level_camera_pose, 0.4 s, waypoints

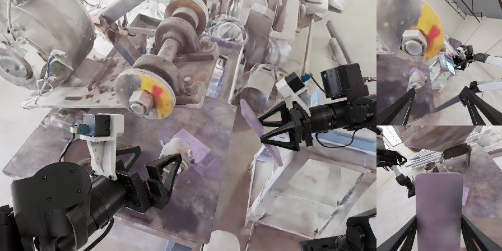R 211 451 395, -92 39 0, 13 32 94, 76. L -26 379 258, 58 18 79, 76 -47 -45, 93. Camera 666, 6 75 66, 100 -8 0
R553613349408539500513532594076 L494595315558518579576453455093

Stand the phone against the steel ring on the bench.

R544604338404525489497531595061 L499587310569503572565455439093
